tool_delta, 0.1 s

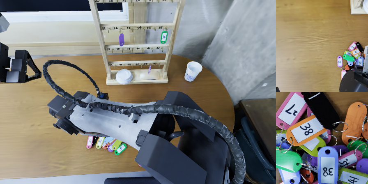R -119 515 184, 9 96 26, 99 -6 -10, 32. L -274 238 209, 0 89 46, 100 0 2, 93. Camera 548, 1 83 56, 100 -1 0

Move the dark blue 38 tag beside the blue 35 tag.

R502506511499500500499 L500500500500500500501
